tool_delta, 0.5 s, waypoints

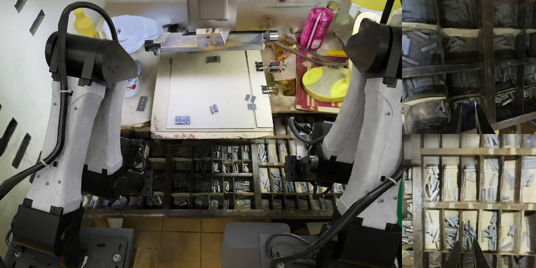R 247 716 358, -4 89 45, 100 4 1, 13. L -161 738 323, 24 90 36, 97 -22 -10, 15. Camera 556, -1 83 55, 100 2 0

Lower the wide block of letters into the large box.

R500500500500500500499 L517500507503507501497
